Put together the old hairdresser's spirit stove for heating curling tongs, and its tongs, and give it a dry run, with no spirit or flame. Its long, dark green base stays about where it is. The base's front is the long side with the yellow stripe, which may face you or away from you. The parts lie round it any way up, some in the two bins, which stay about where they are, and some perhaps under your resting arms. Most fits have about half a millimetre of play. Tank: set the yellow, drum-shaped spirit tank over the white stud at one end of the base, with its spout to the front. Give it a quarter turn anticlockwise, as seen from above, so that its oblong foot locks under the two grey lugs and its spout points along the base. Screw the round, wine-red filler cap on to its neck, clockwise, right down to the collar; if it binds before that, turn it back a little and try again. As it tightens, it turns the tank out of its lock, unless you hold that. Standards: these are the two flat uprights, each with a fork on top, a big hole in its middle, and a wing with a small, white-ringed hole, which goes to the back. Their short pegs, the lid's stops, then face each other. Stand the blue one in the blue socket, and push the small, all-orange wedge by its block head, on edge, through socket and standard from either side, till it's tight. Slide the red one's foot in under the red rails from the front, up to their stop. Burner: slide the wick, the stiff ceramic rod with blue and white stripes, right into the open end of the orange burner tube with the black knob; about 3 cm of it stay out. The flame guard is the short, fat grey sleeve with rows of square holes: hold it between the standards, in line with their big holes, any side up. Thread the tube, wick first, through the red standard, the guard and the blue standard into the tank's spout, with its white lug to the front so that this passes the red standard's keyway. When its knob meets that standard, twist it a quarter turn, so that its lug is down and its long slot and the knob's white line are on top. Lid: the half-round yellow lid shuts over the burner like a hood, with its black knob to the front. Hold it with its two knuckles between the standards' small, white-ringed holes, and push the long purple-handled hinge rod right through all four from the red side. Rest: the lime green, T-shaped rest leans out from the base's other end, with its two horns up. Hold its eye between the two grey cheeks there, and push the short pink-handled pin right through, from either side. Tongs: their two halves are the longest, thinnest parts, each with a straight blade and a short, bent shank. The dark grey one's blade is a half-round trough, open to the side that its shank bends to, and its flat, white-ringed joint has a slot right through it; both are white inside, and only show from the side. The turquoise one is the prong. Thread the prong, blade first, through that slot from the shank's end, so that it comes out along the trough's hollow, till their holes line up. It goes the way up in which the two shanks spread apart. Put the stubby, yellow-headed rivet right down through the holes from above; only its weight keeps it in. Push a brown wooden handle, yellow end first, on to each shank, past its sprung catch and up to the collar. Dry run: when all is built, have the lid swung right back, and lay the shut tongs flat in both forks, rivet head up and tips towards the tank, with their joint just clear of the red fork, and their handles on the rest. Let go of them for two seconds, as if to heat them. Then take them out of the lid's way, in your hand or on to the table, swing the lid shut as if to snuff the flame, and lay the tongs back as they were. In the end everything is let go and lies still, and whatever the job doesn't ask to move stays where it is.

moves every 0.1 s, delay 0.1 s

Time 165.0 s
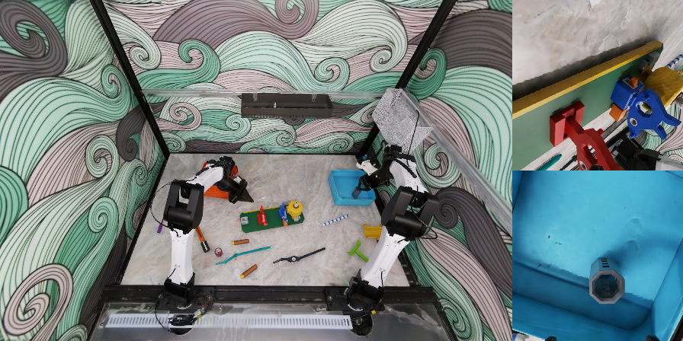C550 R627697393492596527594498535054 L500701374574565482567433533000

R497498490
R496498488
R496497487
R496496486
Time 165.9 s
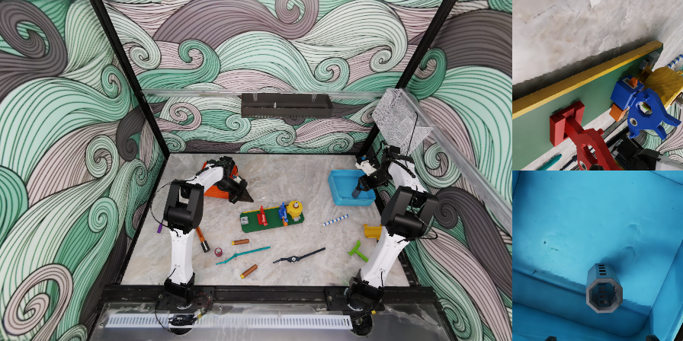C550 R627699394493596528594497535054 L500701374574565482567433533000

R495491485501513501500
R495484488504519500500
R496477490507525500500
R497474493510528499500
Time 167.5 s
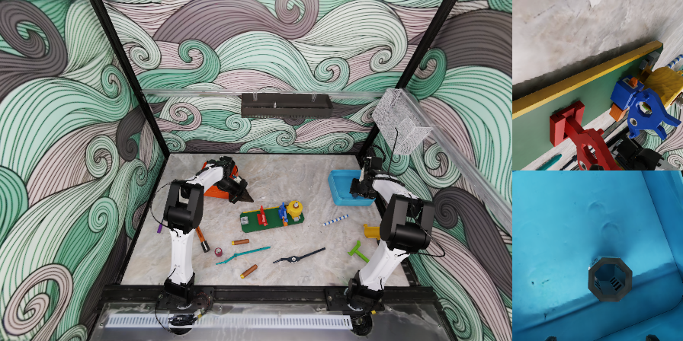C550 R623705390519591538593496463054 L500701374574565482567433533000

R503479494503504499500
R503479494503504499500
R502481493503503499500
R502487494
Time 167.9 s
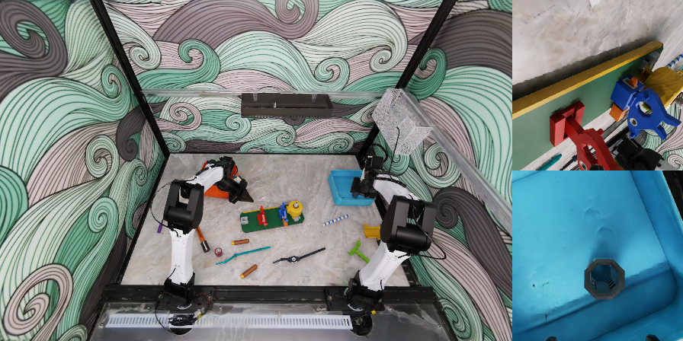C550 R623701390520589540592497461054 L500701374574565482567433533000

R501496494
R501504495
R500506496
R500505498
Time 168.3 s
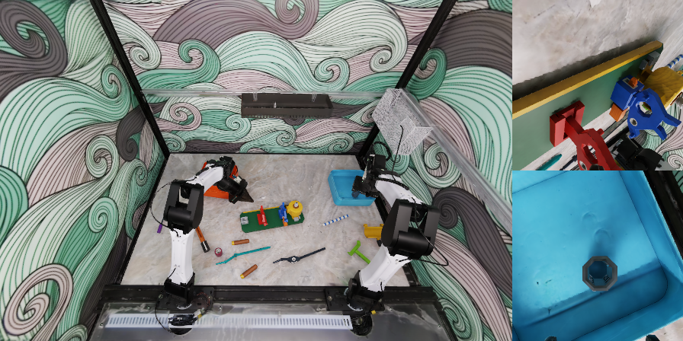C550 R624698389521589541591497460054 L500701374574565482567433533000

R500504500
R501503501
R500502501
R500502501
R500502501
R500502501
R500502501
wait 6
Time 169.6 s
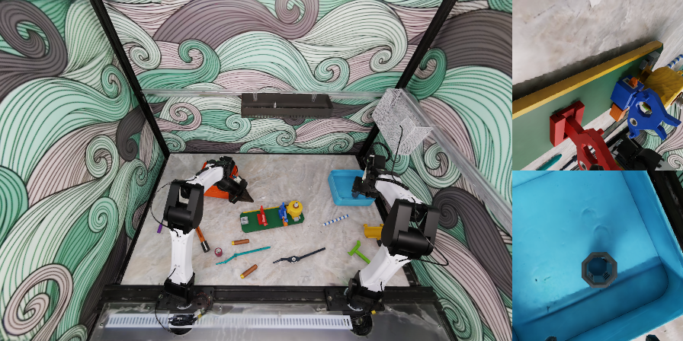C550 R623699389521589540591496460054 L500701374574565482567433533000

hold
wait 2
R499503501499498501500
R498507501498497503500
R500511505499497503500
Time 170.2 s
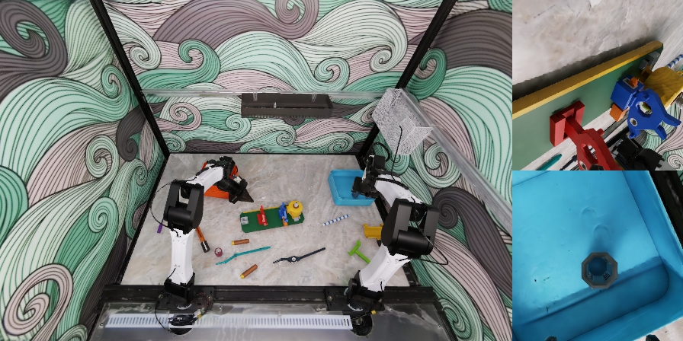C550 R623700389521589540592496460054 L500701374574565482567433533000

R503512509501498502500
R507509518505498501500
R510506526508498500500
R509508525507498500500
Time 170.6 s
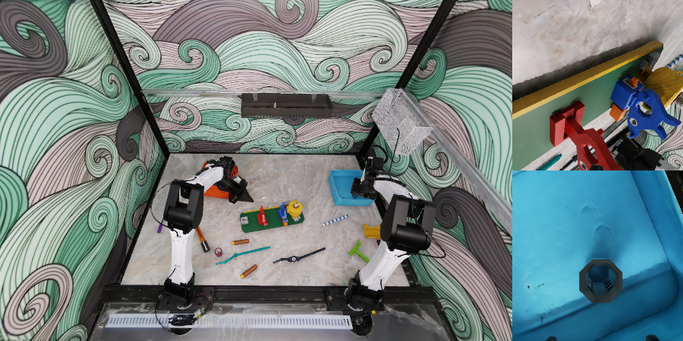C550 R625705391520590539592497461054 L500701374574565482567433533000

R507509523506498500500
R506507520505498500500
R505504519505499500500
R505500516505499500500
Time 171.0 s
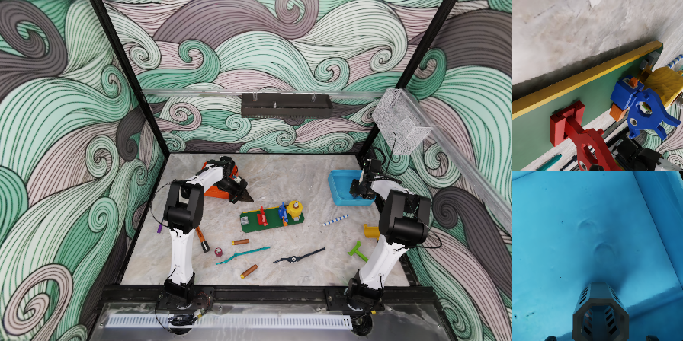C550 R626711395520589540592497461054 L500701374574565482567433533000

R504498515505499500500
R504496514505499500500
R504496514504499500500
R503496512504499500500
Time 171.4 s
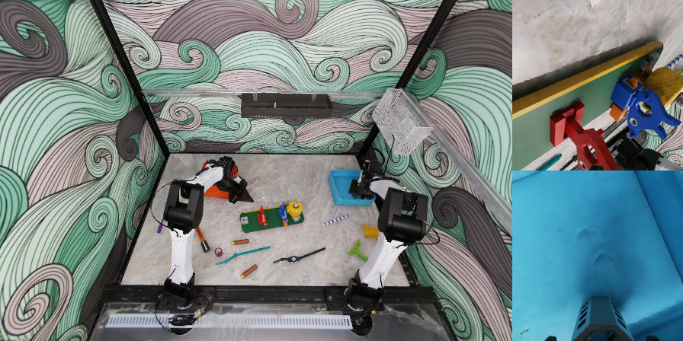C550 R627714396520589541592498461054 L500701374574565482567433533000

R503495511504499501500
R502493507503500500500
R502493503502501499500
R502493501
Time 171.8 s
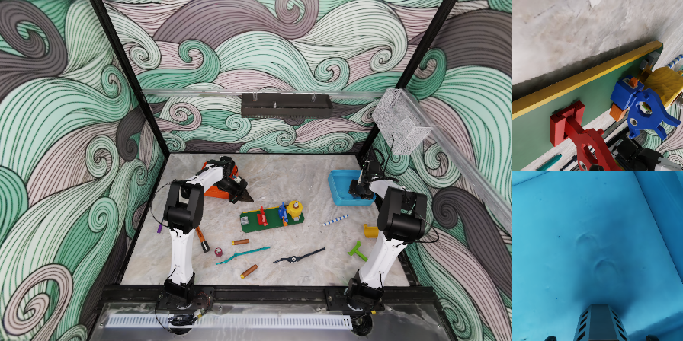C550 R628715397520589542592498461054 L500701374574565482567433533000

R501493502
R501494502
R501494502
R501493502
R501493502
R501494501
R501494501
R501494501
R501494501
R501494501
R501494501
R501495501
R501495501
R500496501
R500498501
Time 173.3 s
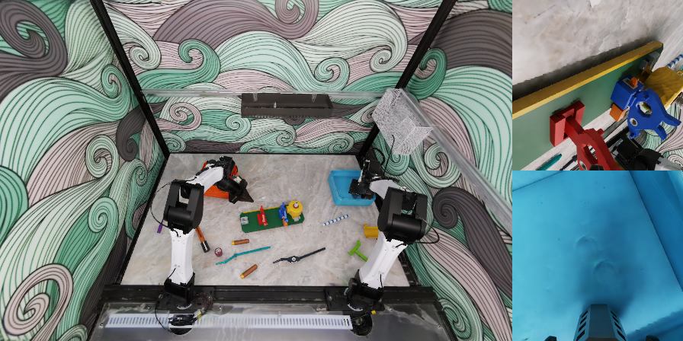C550 R628714398521588543592498460054 L500701374574565482567433533000

hold
hold
hold
R500500500500500500460
R500500500500500500460
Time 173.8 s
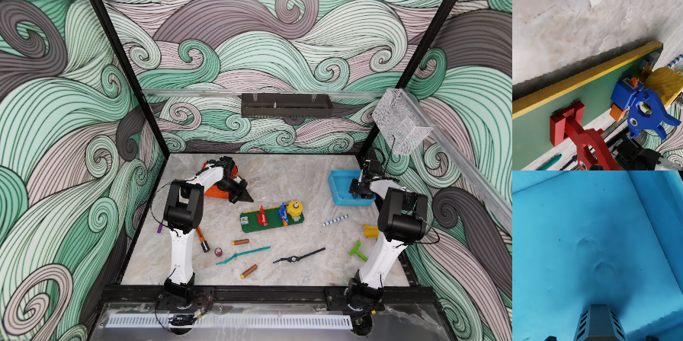C550 R628713398521588543592498460045 L500701374574565482567433533000

R500500500500500500465
R500500500500500500472
R500500500500500500472
R500500500500500500472
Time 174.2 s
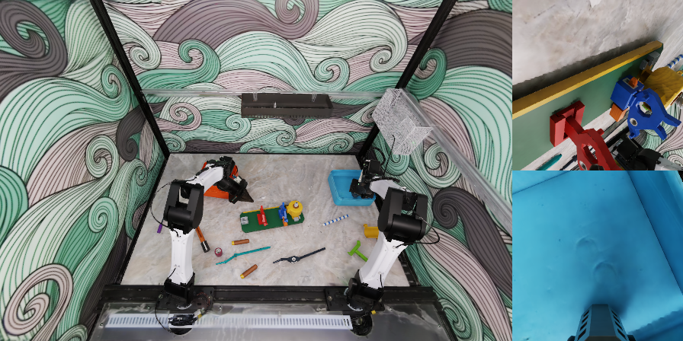C550 R628713398521588543592498460029 L500701374574565482567433533000

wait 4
R499496500 L505498503502501499540
R499492500 L509497506504502497540
R493479498500500502490 L517493511510504494532
R487465496499500503490 L525490517515507491510
R478458492499500506490 L528486516517508489505
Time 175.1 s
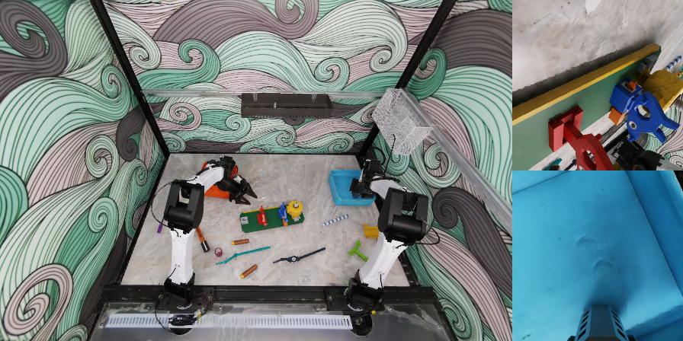C550 R628711397521588543591498459029 L501702376574565483567432530047

R471459488498499509490 L527484514518509487500
R463468483496498512490 L522484511518509487500
R458477480493498514490 L520484510518509487500
R456482479493498515490 L519484507518509487500
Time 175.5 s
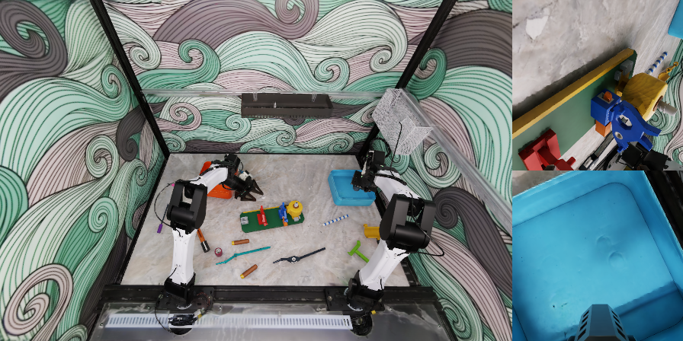C550 R622697396517588544591503459029 L507699379578561487562423516049

R453482478493498516490 L519484504518509487500
R464487482494499513490 L515485501514508490500
R464486482494499513490 L514481501515508489500
R461486481495499514490 L514478501517508488500
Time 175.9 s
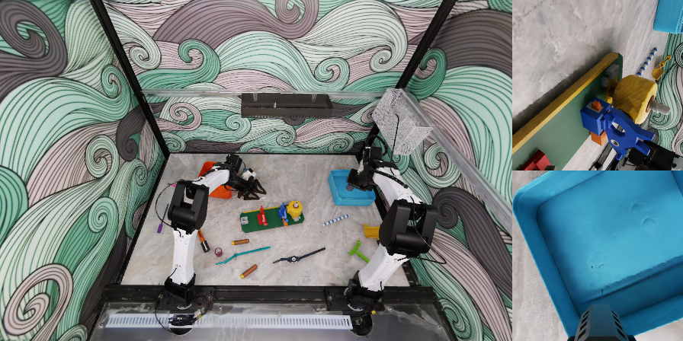C550 R612690391507591541590512459029 L511699381582557489557418504049

R455484479494498516490 L515476500519509487500
R462487483495498513490 L514476500517508489500
R462487483495498513490 L514470500519508488500
R460488481495499514490 L514467500520508487500
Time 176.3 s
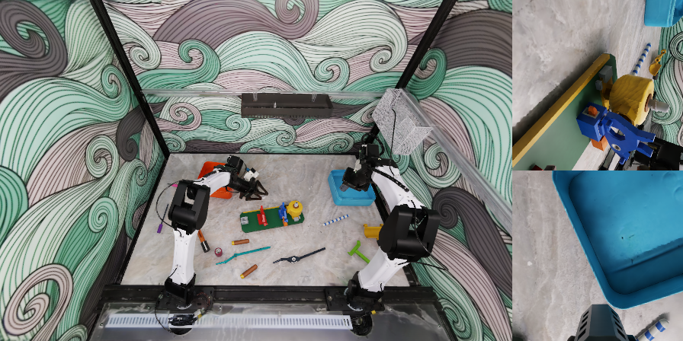C550 R602685387497592539589520459029 L513700381584553490553415494049

R454486478494498516490 L514466498521509486500
R462488482495498514490 L512468499519508488500
R462489482495499514490 L512468498520508488500
R459490481494499515490 L511467497521509487500
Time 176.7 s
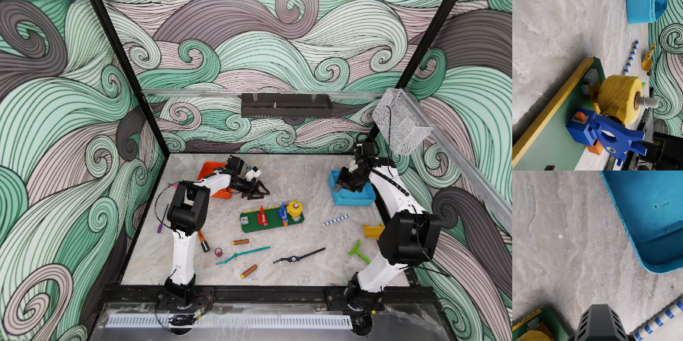C550 R592681383487592537586529459029 L515698380587548491546413482049

R452489478494498517490 L512466495522510486500
R461492481494498514490 L511467497519508488500
R461493480494499514490 L511467496520509487500
R459496478493499515490 L510467494521509487500
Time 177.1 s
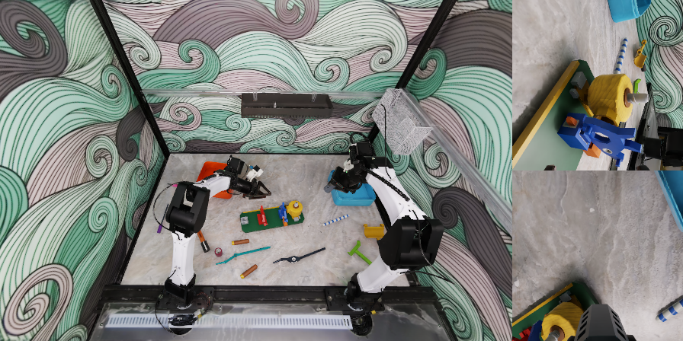C550 R581677379477590536583538458029 L517696379590543492539413471049

R452496475492498517490 L510466493523510486500
R462500478492498514490 L509467494520508488500
R462502478492498514490 L509466494521509487500
R460504477491499515490 L508466492522509487500
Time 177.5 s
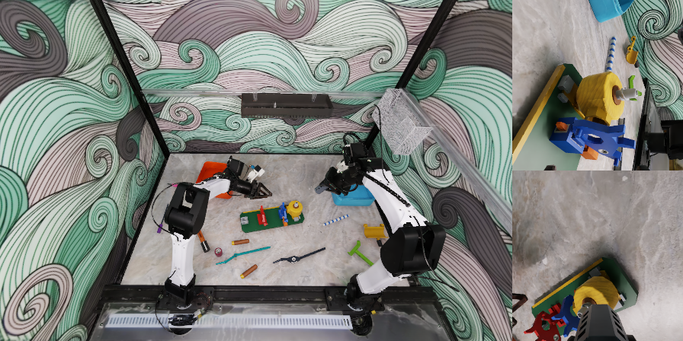C550 R570674375467588535578546458029 L518694378592538491532414460049

R452504474491498517490 L508466490523510486500
R461502481494498514490 L507467491520508488500
R461502483495498515490 L507466491521509487500
R459503483495499516490 L506466489522509487500
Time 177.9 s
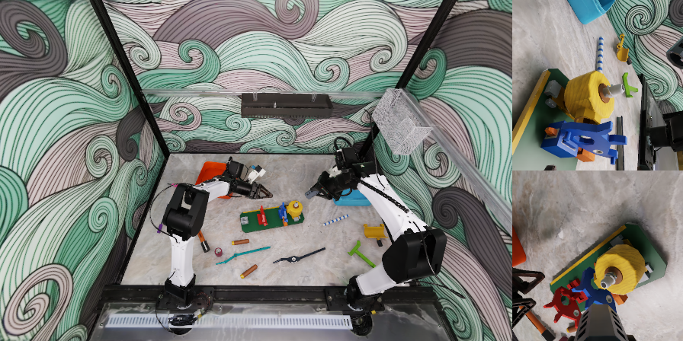C550 R559674369457585530573553456029 L519692376594533491524417450049

R452505479494498517490 L505466487524510486500
R461503484495498514490 L505468489521509488500
R463505486495498514490 L505466488522509487500
R465508488496499514490 L504467486522509487500
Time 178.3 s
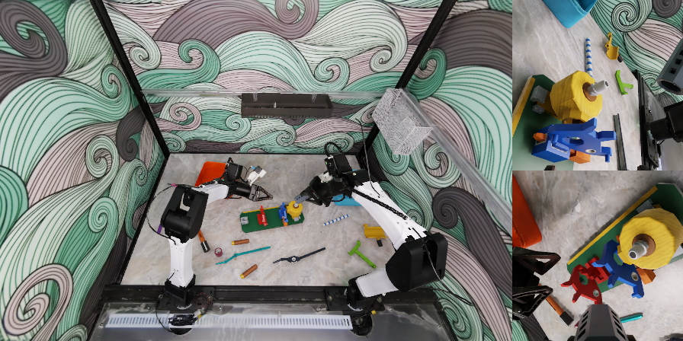C550 R548674364447580528566559454029 L519690373596527489515422440049

R464511486495498514490 L502468483522509487500
R467508487496497512490 L502468486521508488500
R473505492498498511490 L501468485522508488500
R479504494498498509490 L499469484521508488500
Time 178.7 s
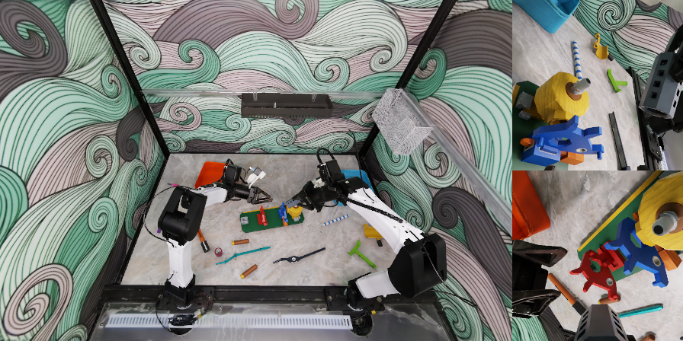C550 R540677361440576526560564452029 L519688370597522487508428431049

R482505493498498508490 L499470483520508488500
R484505494498497507490 L499471485519508489500
R486506493498497506490 L499472487518507490500
R488504494498496504490 L498473488517506491500
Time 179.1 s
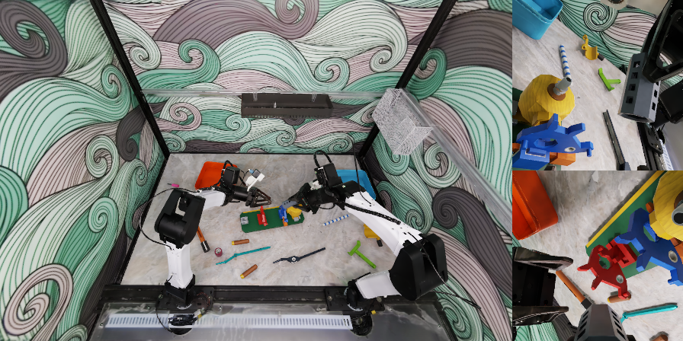C550 R537678360437573526556567451029 L518686366597518485500434425049

R491503494498496504490 L497475488516506491500
R492502495499496503490 L497476488515505492500
R493503495499496503490 L497477490514505492500
R493503495498496503490 L498478492513504493500
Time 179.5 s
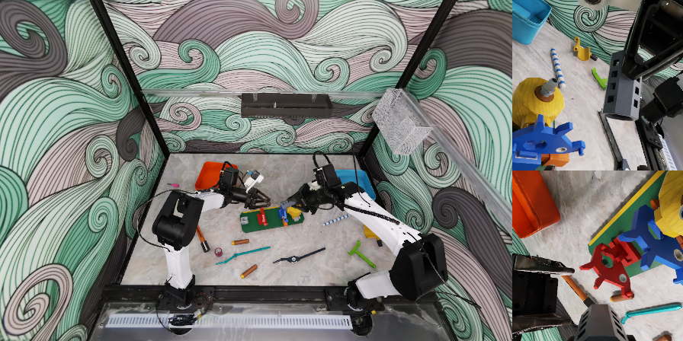C550 R536679360436572526555567451029 L517684363597515483496438421049

R493504494498496502490 L499478495512504494500
R494504494498497502490 L500479496511503495500
R496504496 L500480496510503495500
R498504498 L500480496509503495500
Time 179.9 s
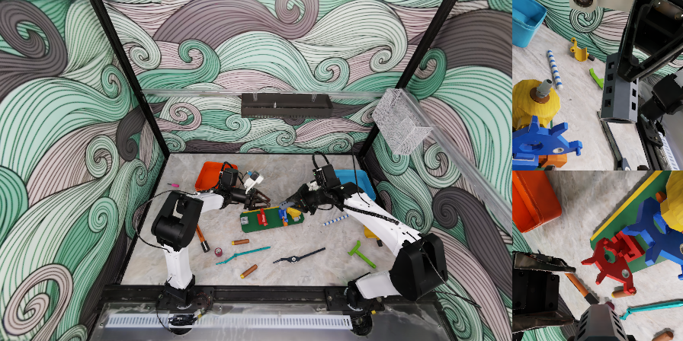C550 R534679359434571524555568452029 L517683362597514482494441420049

L500483497508502496500
L500489498506502497500
R500502500 L500496500503501499500
R501502500
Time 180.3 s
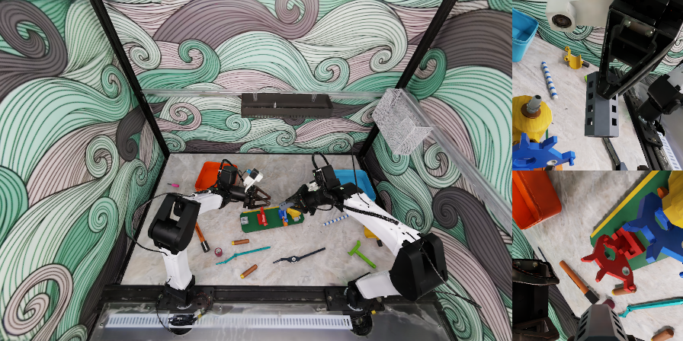C550 R534679359433570524555569452029 L517679361598512481490447416049

R501502500
R501502500
R501502500
R501502500
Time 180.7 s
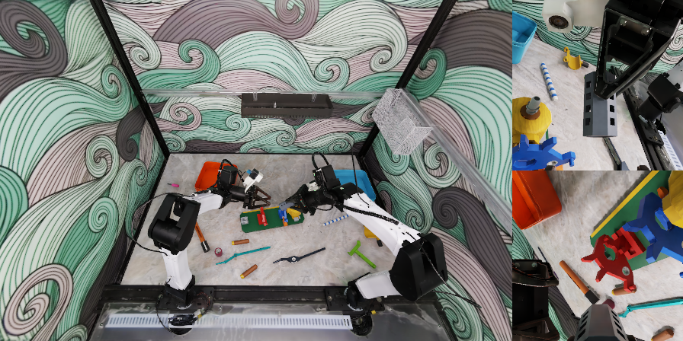C550 R534679359433570524555569452029 L517678361597511481489449415049

R501502500
R501502500
R500502500
L500502501
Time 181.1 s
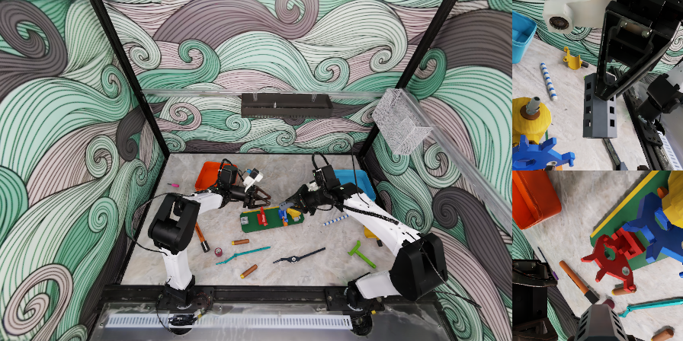C550 R534679359433570524555569452029 L517678361597512481489448415049

L500502501
L500502501
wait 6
L503503504499498501500
L506504507499497502500
L512503506499498501500
L518501503
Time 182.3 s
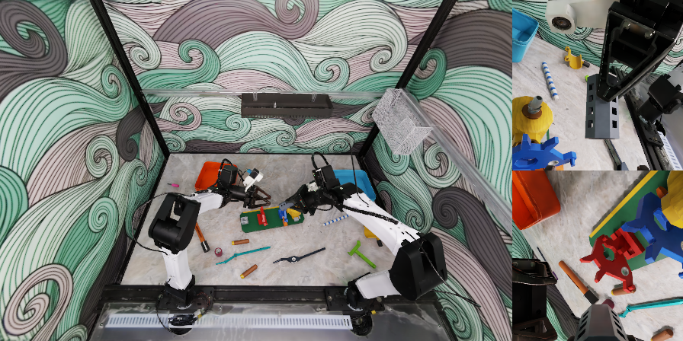C550 R534679359433570523555568452029 L517679362598512481490447416049

L525499498
L529498497
L528500498
L525501500
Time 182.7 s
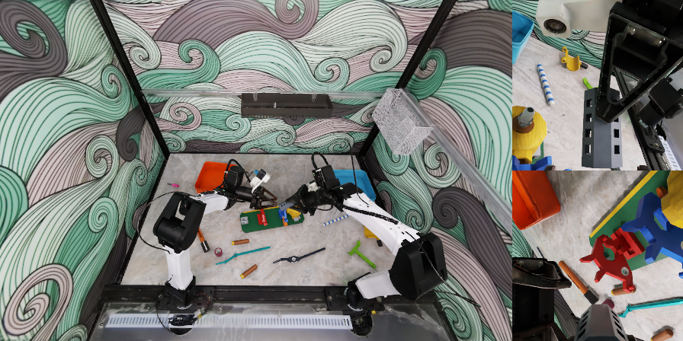C550 R534679359433570523555568452029 L525679360597512480489447416049

L523501502500497500500
L521500503501497499500
L516498504501497499500
L514498503501497499500
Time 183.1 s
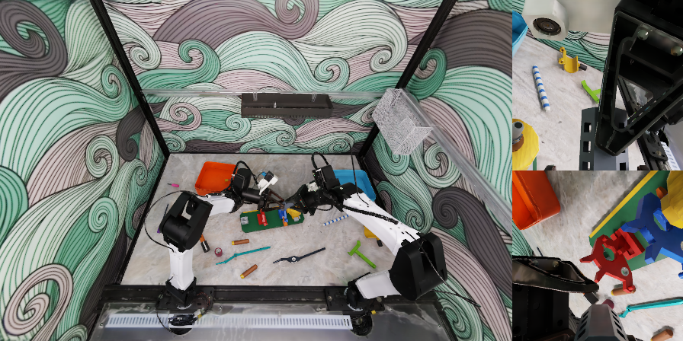C550 R534679359433570523555568452029 L531680359597513479489446417049

L512497503501497499500
L512497503502497499500
L510498503501497499500
L508499503501497499500
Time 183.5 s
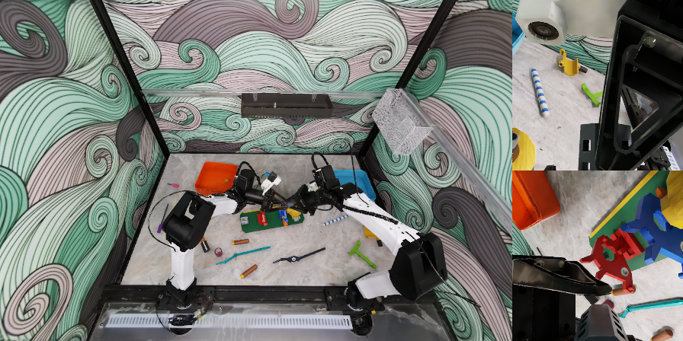C550 R534679359433570523555568452029 L534680358597513480490446416049

L504498501502498499500
L500498499502499499500
L498497497502500498500
L498497497
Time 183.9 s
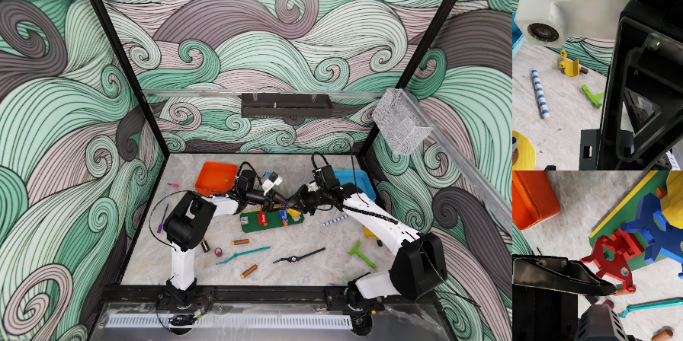C550 R534679359433570523555568452029 L535680358597513480490446416049

L498498497
L498498497
L498499497
L498499496
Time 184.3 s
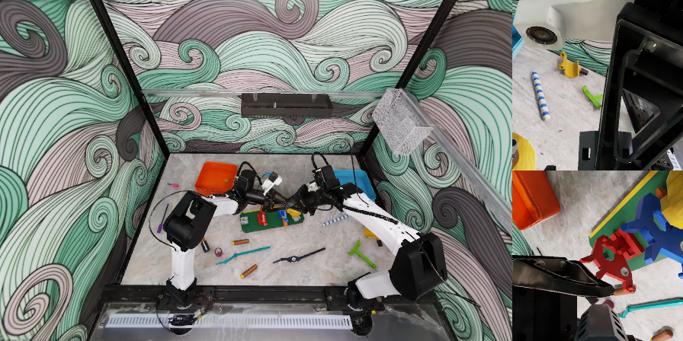C550 R534679359433570523555568452029 L535680358597512480490447416049

L498499496
L498498497
L499496499
L500495499
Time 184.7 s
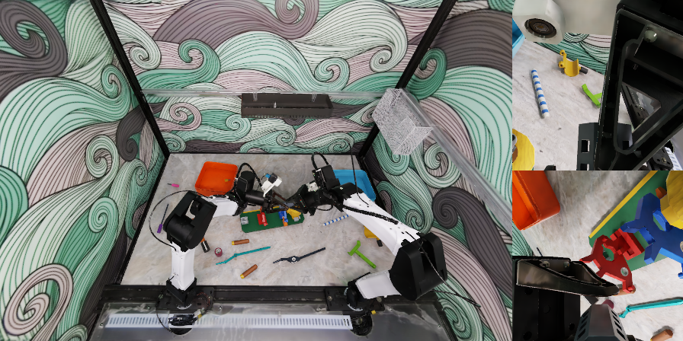C550 R534679359433571523555568452029 L535681358597512480490447416049

L500496499
L499497499
L499497499
L500497499
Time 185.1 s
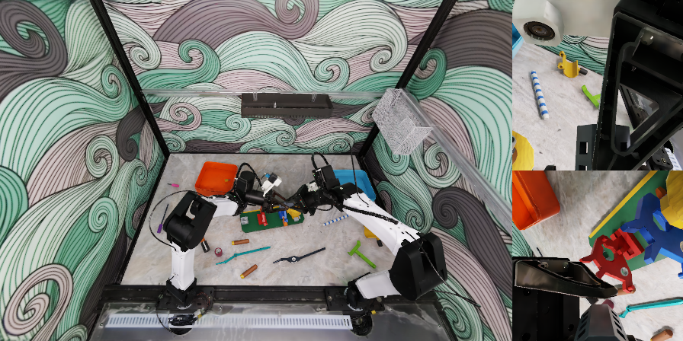C550 R534679359433571523555568452029 L535681358597511480489447416049

L500497499
L500497500
hold
hold
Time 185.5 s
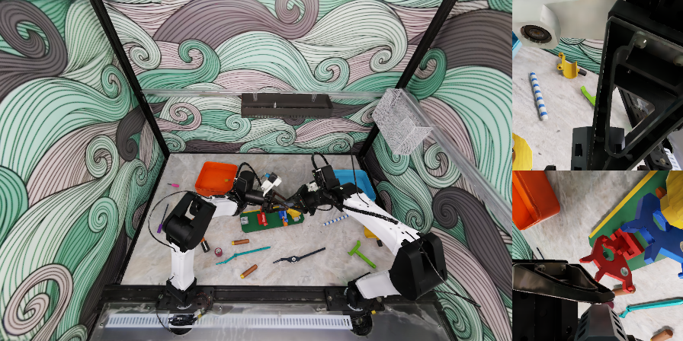C550 R534679359433571523555568452029 L535680357597511480489448415049

hold
hold
L500501500500500501460
L500501500500500501460
L500500500500500500471
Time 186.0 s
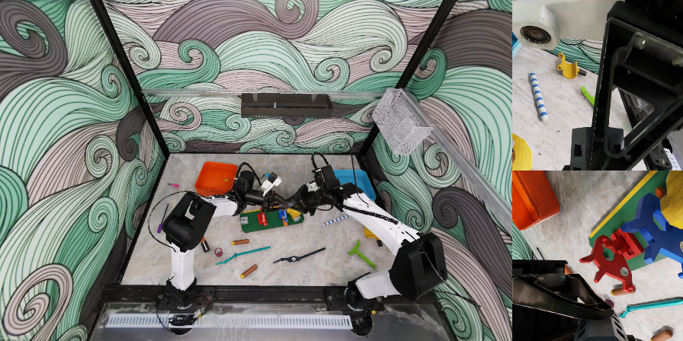C550 R534679359433571523555568452029 L535680357597511480489448415029

L500501501500500500472
L500501501500500500472
L500501501500500500472
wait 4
R500500500500500500516
R500500500500500500516
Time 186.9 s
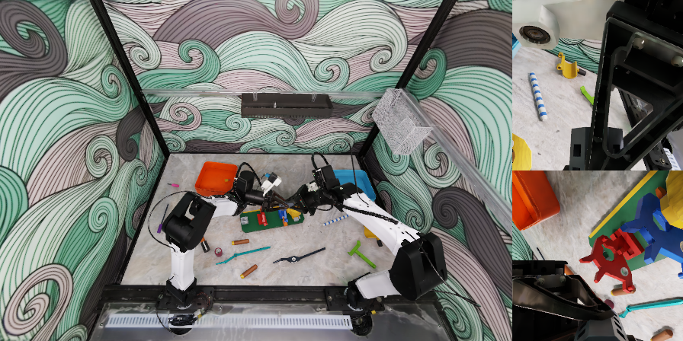C550 R534679359433571523555568451029 L535680357597511480489448415029

R501500500500500500515
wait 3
R503498500
R505497500
R509492498
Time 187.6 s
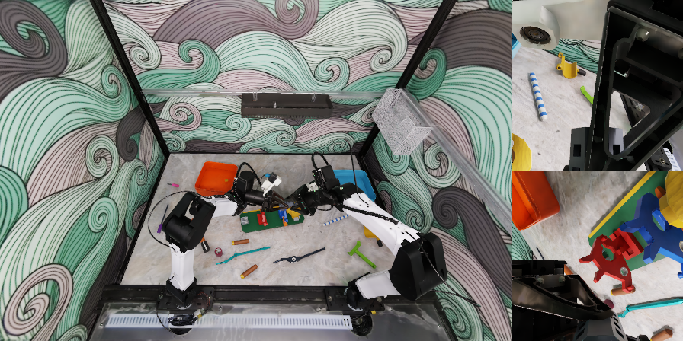C550 R534679358433571523555568451044 L535680357597511480489448415029

R512486497
R518477495
R522467493503499501500
R522465492503499501500
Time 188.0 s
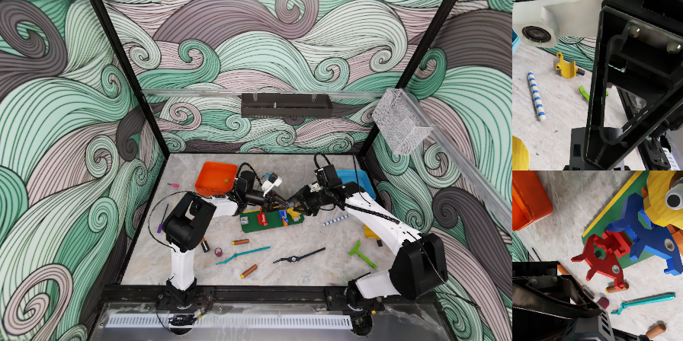C550 R538679358434572522556566449044 L535680357597511480488448416029

R518467490503499501500
R509476491503498502500
R504483493502497502500
R501485496503497503500
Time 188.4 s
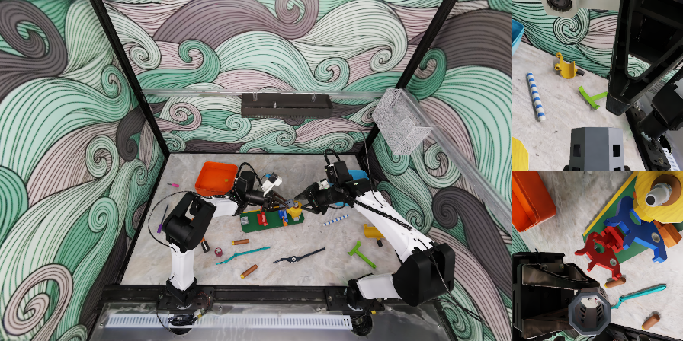C550 R543673356435573523556565449044 L535679357597511479488448416029

R500485498503498503500
R499485500504498503500
R499484500504499503500
R499486501504499503500
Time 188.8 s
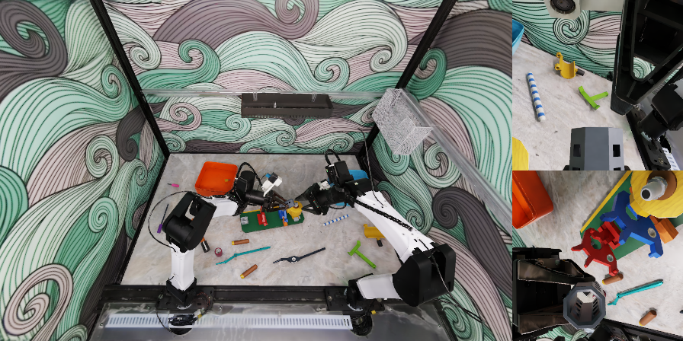C550 R543673355435573521556565449044 L535679357597511479488448416029

R500489500503499502500
R500494500
hold
hold
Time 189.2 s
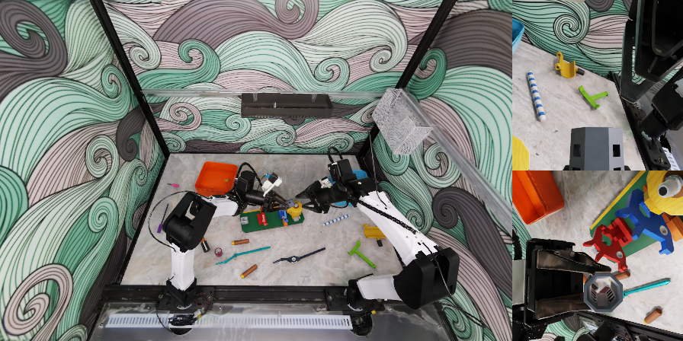C550 R543669355433571523555568452044 L535680357597511479488448416029

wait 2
L497497507502498502490
L494494514503497503490
L494493528506495506490
L495494538509494508490
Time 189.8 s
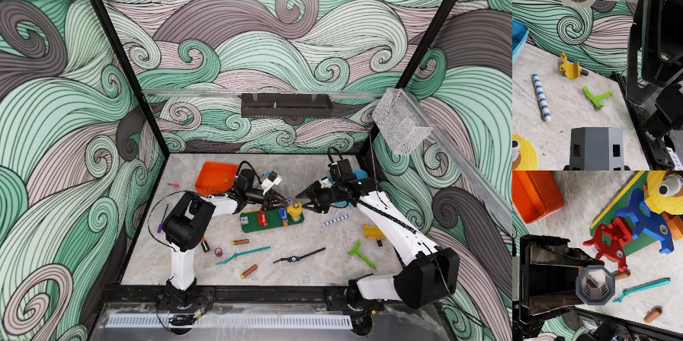C550 R543669355433571523555568452044 L534679360597512481490450414029

L497498535508494509490
L500513534507495512490
L501525533505495514490
L503527535506495515490
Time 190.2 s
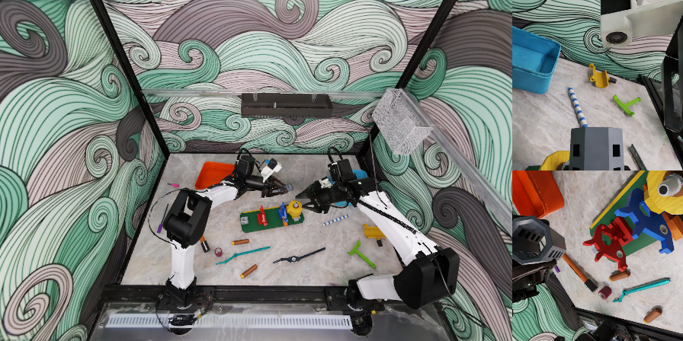C550 R543669355433571523555568452044 L534674373597519489497462408029

L503530535507496517490
L503531533508497518490
L503531528508498517490
L503538523507500518490
